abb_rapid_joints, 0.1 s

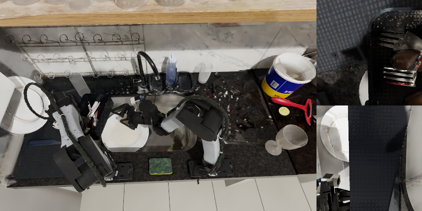R joints 54 108 41 52 -21 85, 231 192 121, 24 94 -24, -8 -23 -97, 93. L joints 32 69 49 -66 -9 -44, 149 356 114, -2 18 -98, 97 -23 -7, 3. Camera -163 16 872, 51 -2 -86, -4 -100 0
T_ROB_R: MoveAbsJ [53.9,108.5,41.4,51.7,-21.1,85.5], vmax, fine, tool0;
T_ROB_R: g_MoveTo 93.2;
T_ROB_L: MoveAbsJ [32.0,68.6,49.3,-66.4,-9.3,-43.6], vmax, fine, tool0;
T_ROB_L: g_MoveTo 3.0;

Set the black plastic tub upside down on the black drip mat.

T_ROB_R: MoveAbsJ [54.6,111.4,43.9,55.3,-20.1,86.3], vmax, fine, tool0;
T_ROB_L: MoveAbsJ [31.9,67.3,50.1,-64.6,-8.7,-42.4], vmax, fine, tool0;
T_ROB_L: g_MoveTo 0.0;
